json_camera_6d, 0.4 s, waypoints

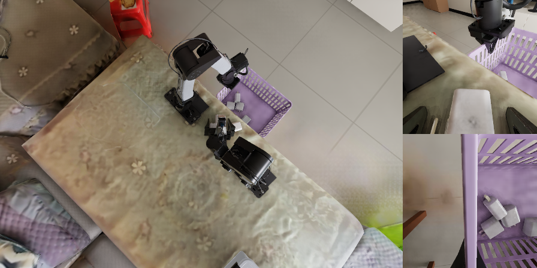R 148 -262 1092, 22 8 97, 73 65 -21, 4. L 82 -62 993, -2 -85 53, 100 -1 2, 92. Camera 987, 0 -15 -99
{"right": {"position": [0.148, -0.262, 1.092], "rotation": [0.646, -0.758, -0.085, 0.731, 0.647, -0.215], "gripper": 0.004}, "left": {"position": [0.082, -0.062, 0.993], "rotation": [0.014, -0.533, -0.846, 1.000, -0.010, 0.023], "gripper": 0.092}}

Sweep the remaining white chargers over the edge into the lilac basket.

{"right": {"position": [0.148, -0.262, 1.093], "rotation": [0.645, -0.759, -0.085, 0.733, 0.646, -0.213], "gripper": 0.000}, "left": {"position": [0.122, -0.092, 0.997], "rotation": [0.015, -0.545, -0.838, 0.999, 0.050, -0.014], "gripper": 0.092}}
